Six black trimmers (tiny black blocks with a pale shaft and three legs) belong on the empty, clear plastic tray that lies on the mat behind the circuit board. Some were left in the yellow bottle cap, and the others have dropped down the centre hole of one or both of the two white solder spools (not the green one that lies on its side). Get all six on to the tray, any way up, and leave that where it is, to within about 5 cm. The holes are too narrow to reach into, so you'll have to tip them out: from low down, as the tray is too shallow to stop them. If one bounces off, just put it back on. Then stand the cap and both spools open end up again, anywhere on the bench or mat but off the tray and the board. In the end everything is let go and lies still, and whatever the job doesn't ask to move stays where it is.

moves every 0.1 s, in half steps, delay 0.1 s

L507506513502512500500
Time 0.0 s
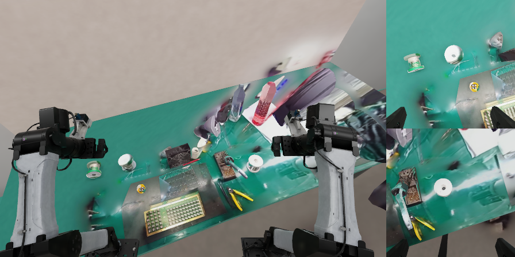C550 R581644347499588548600501501095 L405643347499588548600500502095

L512514525506522499500
L520538538504542498500
L528560543502558496500
L536590546503576492494
L542608544507588491494
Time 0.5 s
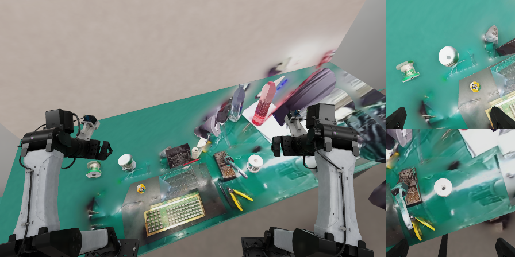C550 R581644347499588548600501501095 L407653351511589545598499480092

L551622535515598485493
L558626528524604480500
L561622510537604475493
L564618498545602470495
L566606480554590465493
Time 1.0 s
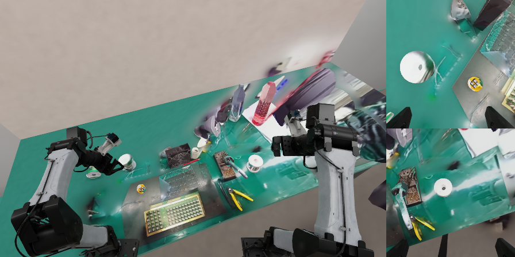C550 R581644347499588548600501501095 L415683352544584531571489430081

L567592470558582461495
L562568464556564461494
L558550463552550465500
L545526470541534470500
L537510475531522475500
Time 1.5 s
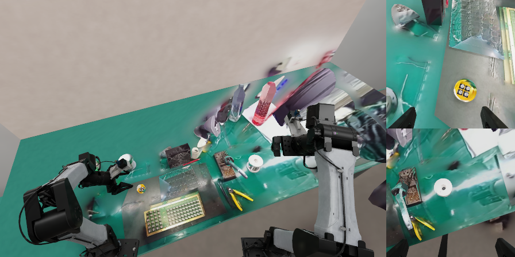C550 R581644347499588548600501501095 L424703343569567527538498407073

L524498482516510481500
L520494482504504484500
L515490487497502486500
L513488489497500486500
L513488489497500486500
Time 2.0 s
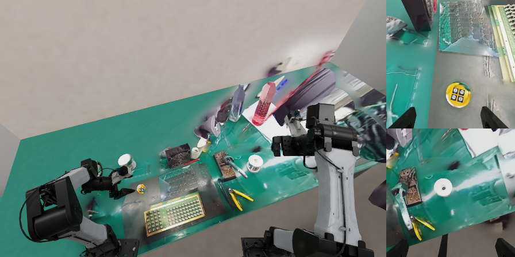C550 R581644347499588548600501501095 L426704341572564528533503406073

L513488489495500485500
L515488489495498485500
L515488489495498485500
L515488489495498485500
L515488489495498485500
L515488489495498485500
L515488489495498485500
L515488489495498485500
L515488489495498485500
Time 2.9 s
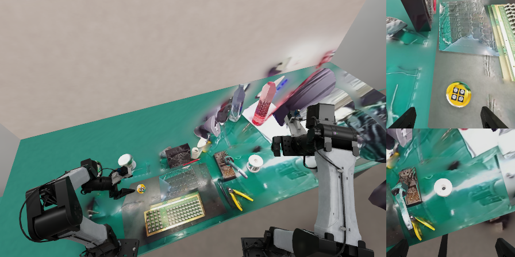C550 R581644347499588548600501501095 L426704341573563528533504406073

L513490491495498487500
L509492491495500489500
L505494492495500493500
L503496494496500496500
L502498496
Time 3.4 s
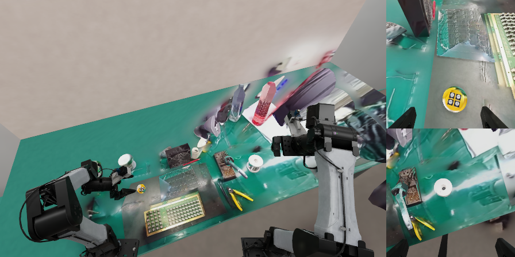C550 R581644347499588548600501501095 L427703340575560527534501406073

hold
hold
L503502506505500494500
L507506515511500491500
L512520517515500485500
L518530520518500484500
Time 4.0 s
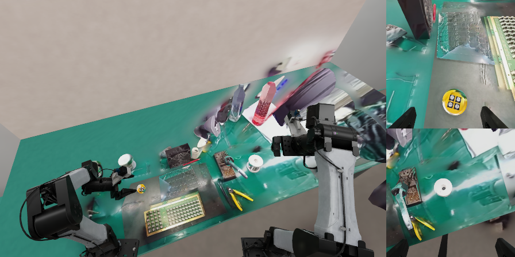C550 R581644347499588548600501501095 L428704341578556529534501406073

L523542516520502480500
L524546518522502476500
L525544514518502476500
L523538510516502477500
L517524512515502485500
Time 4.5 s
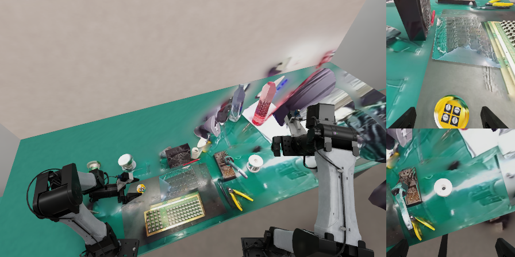C550 R581644347499588548600501501095 L433715340585542531535499406073

L511516509511502491500
L508510505506502497500
L506508499500502498500
L506506497
L506506497
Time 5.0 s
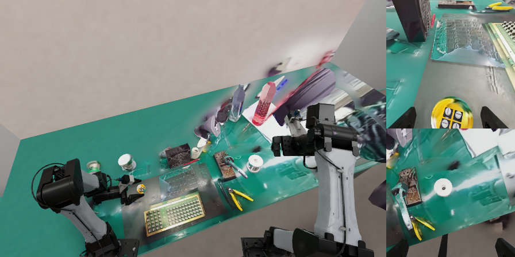C550 R581644347499588548600501501095 L434717341586538533535500406073

L506504497
L506504497
L506504499
L504504498
L504504498
L504504498
L504502498
L504502498
L504502498
L504502498
L504502498
L504502498
L504502498
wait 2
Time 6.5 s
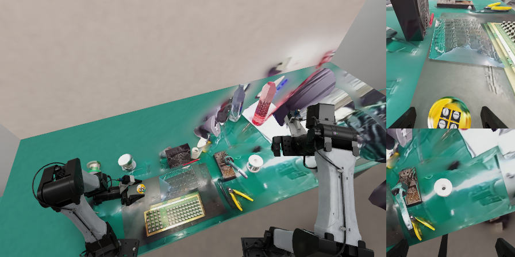C550 R581644347499588548600501501095 L434717340587538532535499406073

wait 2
L500500502500500500495
L500500502500500502495
L500500502500500502493
L500500502500500502493
L498500502500500500493
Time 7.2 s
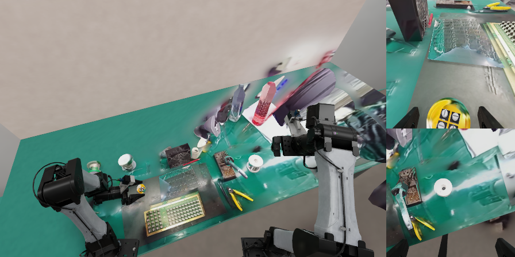C550 R581644347499588548600501501095 L434717340587538531534499406063

L498500502500500500493
L498500502500500500493
L498498502500500500493
L498498502500500500493
L498498502500500500493
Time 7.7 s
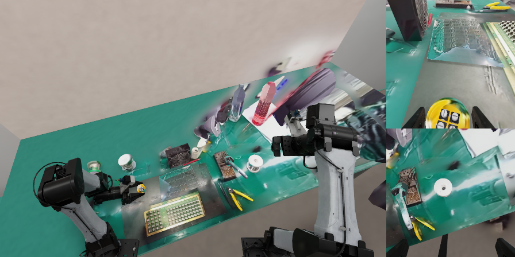C550 R581644347499588548600501501095 L435718340587538531534500406051

L498498502500500500493
L498498502500500500493
L498498502498498500493
L498498502498498500493
L498498502498498500493
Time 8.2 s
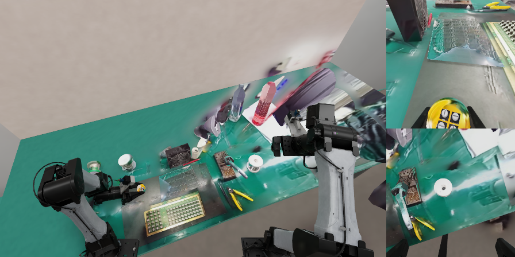C550 R581644347499588548600501501095 L435718340587538531534500406040

L498498502498498500493
L498498502498498500495
L498498502498500500506
L500494496492498499500
L503490492482498498500
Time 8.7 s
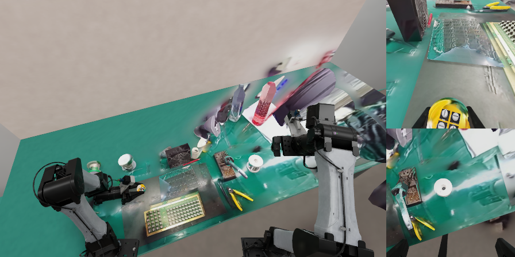C550 R581644347499588548600501501095 L435718340587538531534500406039

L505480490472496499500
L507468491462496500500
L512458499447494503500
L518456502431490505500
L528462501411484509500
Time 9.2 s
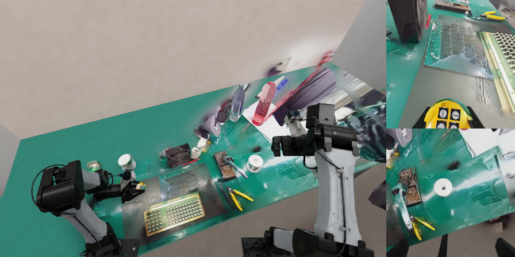C550 R581644347499588548600501501095 L438711340588541524535480408035

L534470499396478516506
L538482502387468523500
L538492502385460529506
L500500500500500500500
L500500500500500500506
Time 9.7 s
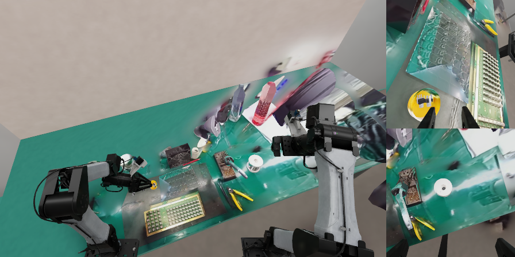C550 R581644347499588548600501501095 L448707341583555504543440432030

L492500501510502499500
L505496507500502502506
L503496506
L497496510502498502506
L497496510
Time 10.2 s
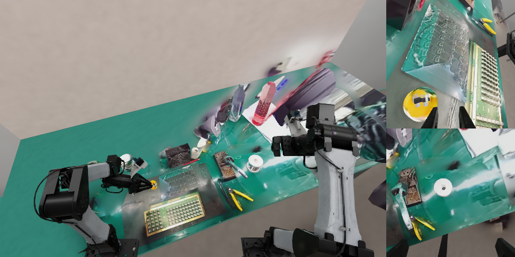C550 R581644347499588548600501501095 L447707340584553506542442430024

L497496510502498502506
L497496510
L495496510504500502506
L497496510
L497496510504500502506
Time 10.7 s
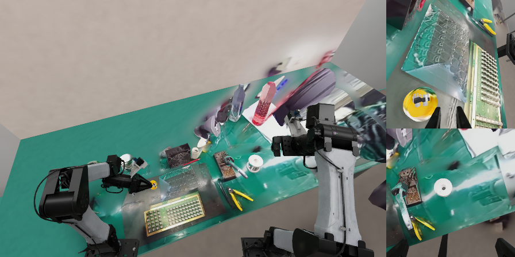C550 R581644347499588548600501501095 L447707340584553506542441431018

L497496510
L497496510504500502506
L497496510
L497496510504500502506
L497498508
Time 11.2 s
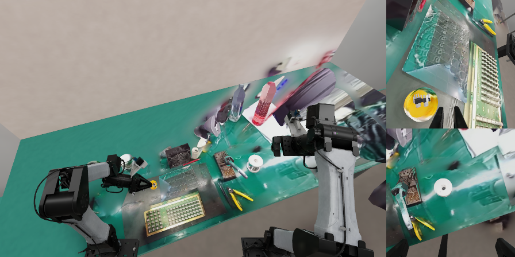C550 R581644347499588548600501501095 L447707340584553506542442430012

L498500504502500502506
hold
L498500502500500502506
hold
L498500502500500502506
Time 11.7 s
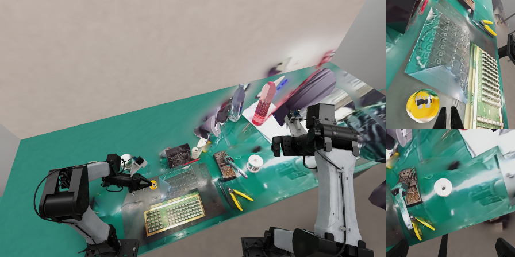C550 R581644347499588548600501501095 L447706341584553507542443430006

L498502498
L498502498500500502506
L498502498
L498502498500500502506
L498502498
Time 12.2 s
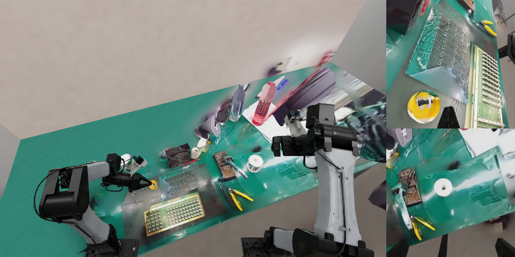C550 R581644347499588548600501501095 L446706341584553507542443429000

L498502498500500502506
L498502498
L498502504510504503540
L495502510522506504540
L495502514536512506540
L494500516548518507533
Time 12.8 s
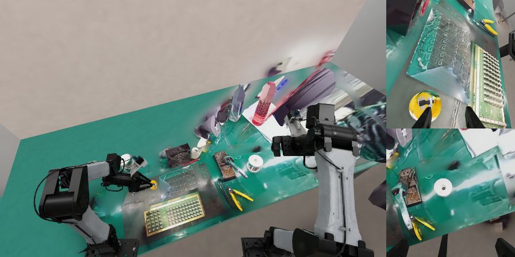C550 R581644347499588548600501501095 L446707342584554508541447425048

L496500518562524508524
L496498520574528507508
L500502522578530506500
L502506524580530504500
L506512523571524497500
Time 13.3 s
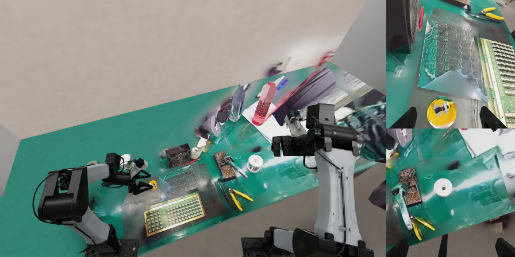C550 R581644347499588548600501501095 L446708345583554515529481406072

L510516521561520490500
L515524515542512482500
L517528510526508478500
L516524504516504477500
L516518502512502479500
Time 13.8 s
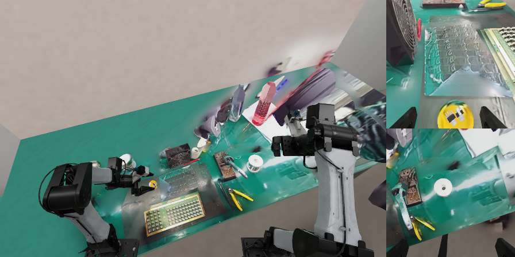C550 R581644347499588548600501501095 L448714347587545519521500402072

L512512501510502483500
L510508499505502486500
L506504497501500490500
L505504492497500494500
L503502490495500493500
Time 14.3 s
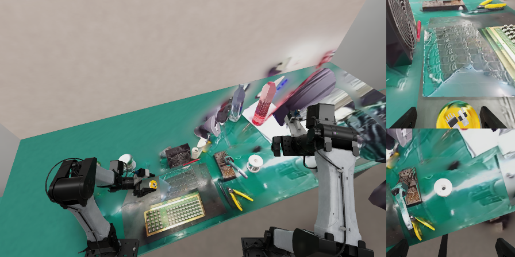C550 R581644347499588548600501501095 L448717347589541521521503402072

L503502490495500493500
L503502490497500494500
L505502490497500494500
L505502490497500494500
L505502490497500494500
L503502490495500493500
L503502490495500493500
L503502490497500494500
L505500492497500494500
L505500492497500494500
L505502490497500494500
L503502490497500494500
L503502490497500494500
L503500490497500494500
L505500490497500494500
L505500490497500494500
L505500490497500494500
L503500492497500494500
L503500492497500494500
L503500492497500494500
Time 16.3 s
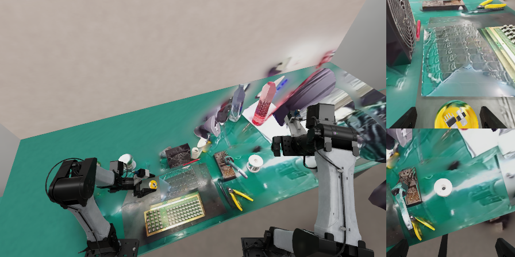C550 R581644347499588548600501501095 L449717347589541520521502402072

L505500492497502494500
L503500492497502494500
L503500494497500494500
L502500496
L504498496
L503498494
L503498494498500496495
L503500494498500496495
L503500494498502496493
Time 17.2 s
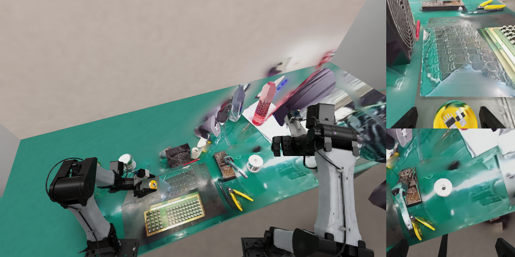C550 R581644347499588548600501501095 L449717347589541520522501402067

L503498494498500496493
L502498496498500496493
L502498496498500496493
L502498496498500496493
L502498496498500496493
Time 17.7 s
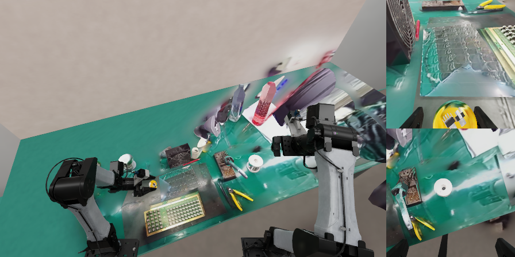C550 R581644347499588548600501501095 L449717347589541520522501402054

L502498496498500496493
L502498496498500496493
L502498496498500496493
L502500496498500496493
L502500496498500496493
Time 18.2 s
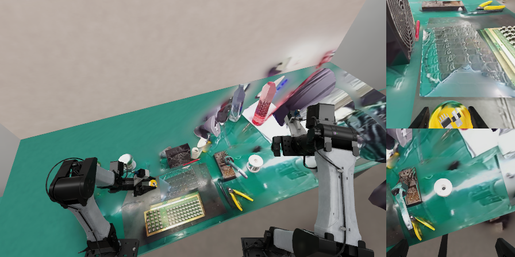C550 R581644347499588548600501501095 L449717346589540520522501402041

L500500498500500498493
L500500498500500498493
L500500498500500498495
L500502498500502498495
L501500494492500499506
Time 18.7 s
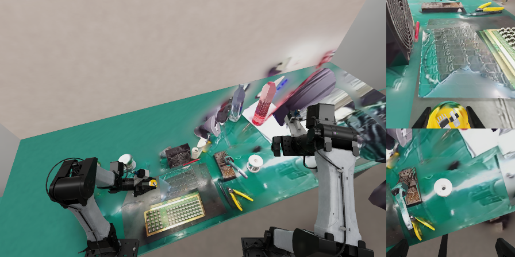C550 R581644347499588548600501501095 L449717346590540520522500402039

L501498490484498500500
L503488492476494504500
L503478494467490505500
L506468499453482509500
L508462505441476512500
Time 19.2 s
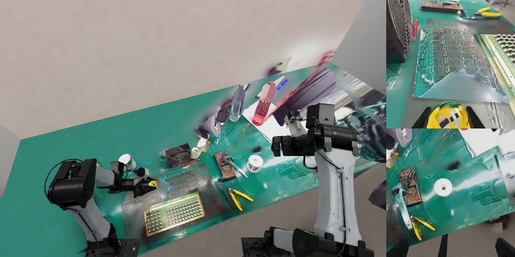C550 R581644347499588548600501501095 L450714344589541518525487404039

L513468509426464517500
L515476512414454520500
L517488512408444521500
L515494515405434523500
L514498519407426523500
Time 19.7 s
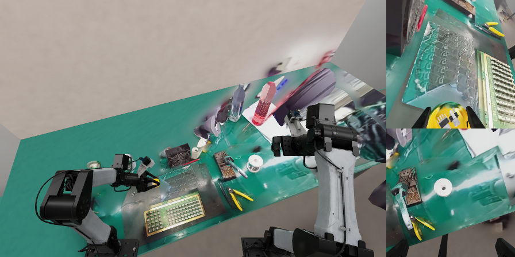C550 R581644347499588548600501501095 L455709344582556512546447429039

L514498521413420524500
L516496526419416522500
L517494530426412521500
L523490530432408519500
L527488531438406516500
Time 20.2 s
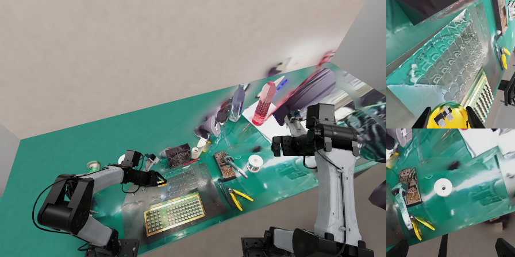C550 R581644347499588548600501501095 L462709344569571511572431490039

L534488525443406512500
L540490522445408509500
L544492506440420500500
L549492493437432492500
L534496485433448483500
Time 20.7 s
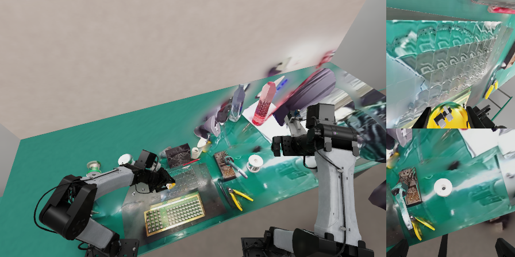C550 R581644347499588548600501501095 L472709341562578509566442548039

L522502478430464477500
L511488487439480468500
L506470499448490461500
L501452510460494458500
L501444510466496458500
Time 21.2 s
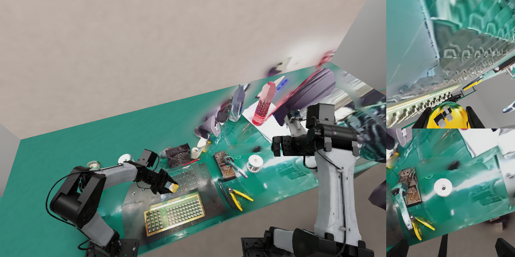C550 R581644347499588548600501501095 L474709339575565490547457577039

L501444506470498461500
L500448504471500465500
L500450504475502467500
L497452506477500468500
L497456506479500472500
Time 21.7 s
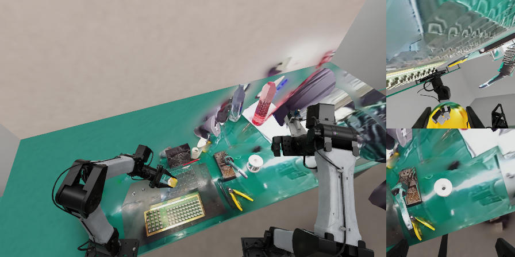C550 R581644347499588548600501501095 L474701341588544483536463586039

L497460506480500474500
L497468508486500481500
L495474508489500485500
L495482508495498491500
L495488508497498494500
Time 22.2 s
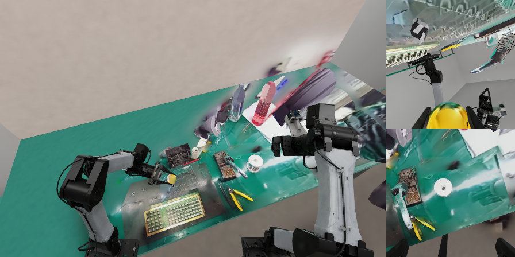C550 R581644347499588548600501501095 L473696342593532480531467589039

L497492506
L498494504
L498496504
L498498504
L498498504
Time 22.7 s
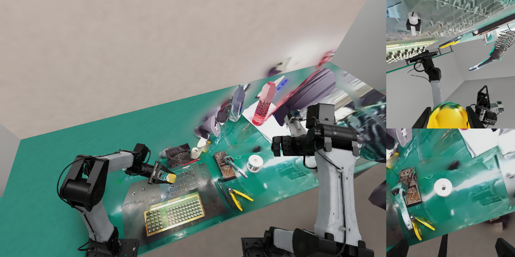C550 R581644347499588548600501501095 L473695342593530480530467590039

L497498506
L498498504
L498498504
L498498504
L498498504
L498498504
L498498504
L498498504
L498498504
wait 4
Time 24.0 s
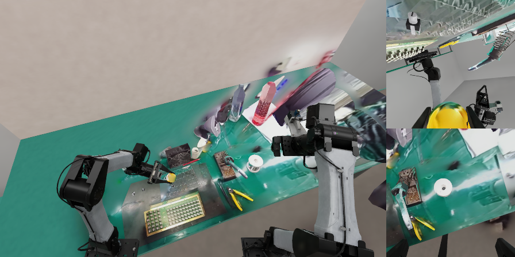C550 R581644347499588548600501501095 L473695342593530480529467590039

L499514506511502513500
L499528512522500524500
L499540514536500538500
L499544514547500549500
L499540510567506557500
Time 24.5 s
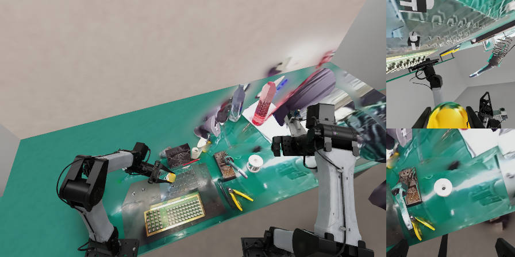C550 R581644347499588548600501501095 L473699344589542483534462586039

L495538514581510560500
L482534518594520549500
L472532523601530540500
L466522519600546522500
L467510511600560506500
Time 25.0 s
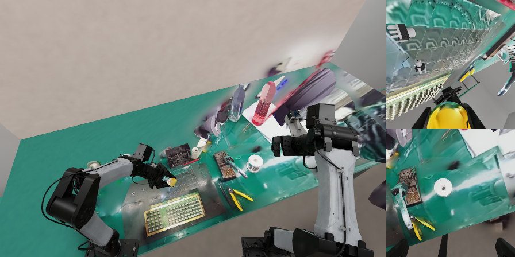C550 R581644347499588548600501501095 L471704342574567497557439555039

L463502508599568498500
L457500506597570491500
L461494506600570488500
L466492503602572486500
L468492503606570486500
